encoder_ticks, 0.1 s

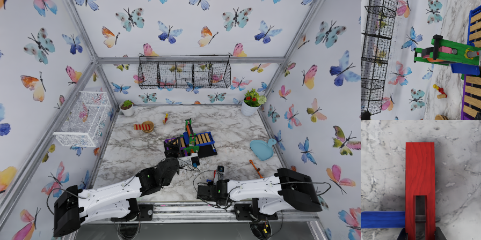R joints 79 85 39 -45 31 93, 119 -123 26, 49 -11 -87, -23 -97 0, 23. L joints -65 59 35 5 -42 60, 240 67 239, 91 -35 -23, -31 -20 -93, 94. Camera -117 68 881, 63 0 -78, -1 -100 0
2945,3013,2487,1533,2397,3101,23,1307,2716,2449,2109,1565,2734,94

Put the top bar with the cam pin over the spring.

2948,3009,2497,1513,2398,3104,0,1307,2716,2449,2109,1565,2734,95
